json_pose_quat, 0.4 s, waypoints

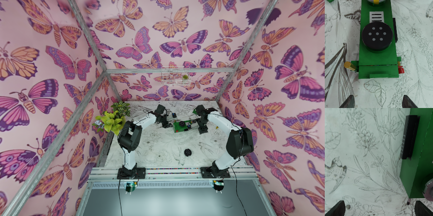R 302 -230 117, 5 -2 -100, 98 20 5, 84. L 356 -1 120, 10 -69 -71, -99 -14 0, 56. Camera -114 77 889, 65 0 -76, -1 -100 0
{"right": {"position": [0.302, -0.230, 0.117], "rotation": [0.024, 0.633, 0.774, 0.009], "gripper": 0.084}, "left": {"position": [0.356, -0.001, 0.120], "rotation": [0.247, 0.698, -0.607, 0.288], "gripper": 0.056}}

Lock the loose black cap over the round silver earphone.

{"right": {"position": [0.176, -0.153, 0.078], "rotation": [0.020, 0.657, 0.754, 0.016], "gripper": 0.085}, "left": {"position": [0.356, 0.000, 0.119], "rotation": [0.246, 0.699, -0.607, 0.287]}}
